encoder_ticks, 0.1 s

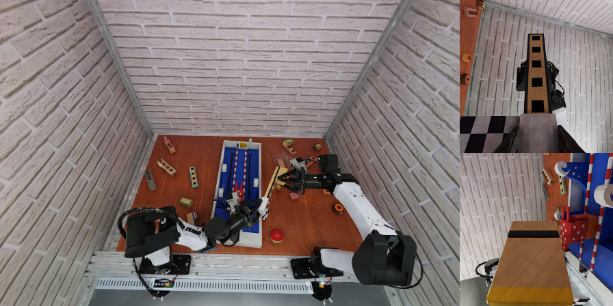R joints -5 74 56 -42 -72 32, 264 -151 248, 17 95 -27, -8 -26 -96, 31. L joints -73 92 23 81 -18 -99, 171 -64 231, 58 -79 19, 8 29 95, 37. Camera -118 50 890, 63 1 -78, 2 -100 1
1989,2887,2681,1568,1231,2414,31,1219,3090,2314,2966,1840,924,37

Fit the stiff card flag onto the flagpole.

1996,2864,2658,1588,1246,2442,0,1237,3114,2325,2996,1894,915,0
